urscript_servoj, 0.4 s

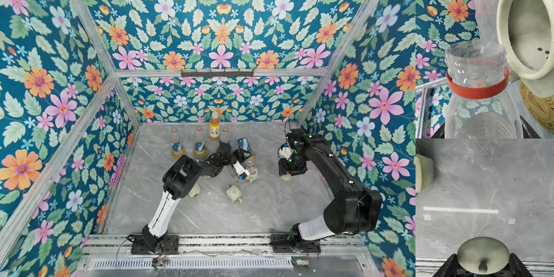R joints 2 87 78 -80 -1 0, 259 -293 165, 0 0 -100, 5 -100 0, 52. L joints -41 130 77 37 29 110, 398 -147 100, 31 -91 -27, 11 32 -94, 59. Camera -107 71 888, 63 0 -78, -1 -100 -1
servoj([0.0340, 1.5167, 1.3540, -1.3897, -0.0129, 0.0025]) # right
rq_move(113) # right
servoj([-0.7080, 2.2750, 1.3439, 0.6417, 0.5048, 1.9201]) # left
rq_move(93) # left

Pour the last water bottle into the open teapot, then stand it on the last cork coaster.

rq_move(143) # right
servoj([-0.7063, 2.2532, 1.3295, 0.7070, 0.5061, 1.9246]) # left
rq_move(128) # left
